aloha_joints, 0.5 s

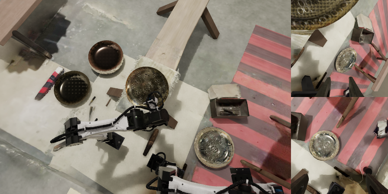R joints -70 76 98 -83 -7 -12, 116 -456 472, 28 -40 -87, -83 -56 -1, 94. L joints -51 74 63 -43 -7 -92, 231 -54 351, 46 -38 -81, 54 -60 59, 30. Camera 67 -32 1218, 24 13 -96, 47 -88 0
[-0.892, 1.297, 1.107, -0.752, -0.116, -1.614, 0.32, -1.217, 1.333, 1.714, -1.449, -0.123, -0.211, 1.00]

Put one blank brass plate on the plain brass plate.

[-0.659, 1.070, 1.046, -0.938, -0.070, -1.620, 0.32, -1.217, 1.333, 1.714, -1.449, -0.123, -0.211, 1.00]
